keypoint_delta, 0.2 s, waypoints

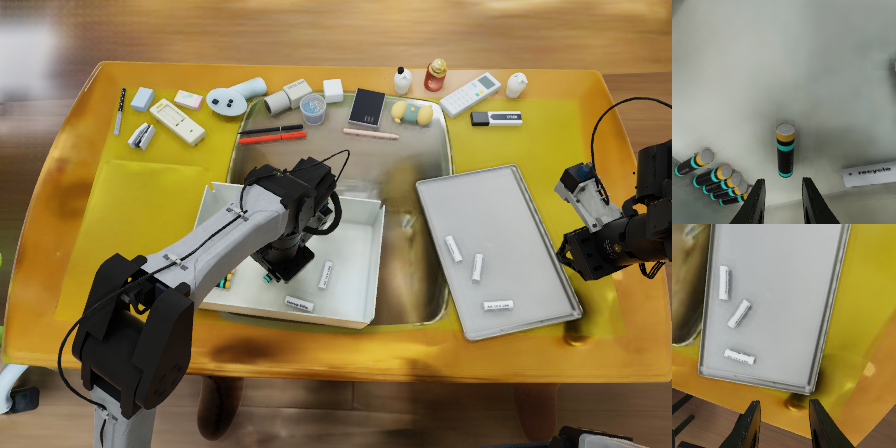R 351 653 273, -12 95 27, 92 1 39, 36. L -106 772 297, -19 98 1, 73 15 -67, 27. Camera 818, 0 90 44, 100 0 0

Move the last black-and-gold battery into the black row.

R500500500496500498504500502 L499503501503502498497500504
